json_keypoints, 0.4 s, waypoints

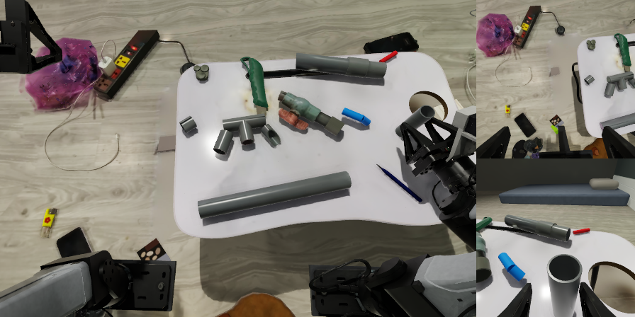R 308 -343 60, 92 34 -18, 34 -94 -4, 51. L 267 266 309, 45 -3 -89, -4 -100 2, 95. Camera 53 -3 556, 34 3 -94, 3 -100 -2
{"right": {"points": [197.3, -383.4, 81.7, 296.2, -309.5, 61.3, 320.0, -376.0, 58.6]}, "left": {"points": [212.6, 269.7, 415.6, 264.6, 208.5, 309.6, 269.3, 323.0, 307.8]}}

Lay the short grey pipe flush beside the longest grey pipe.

{"right": {"points": [202.9, -386.8, 85.2, 304.3, -316.8, 64.2, 326.0, -383.4, 64.2]}}
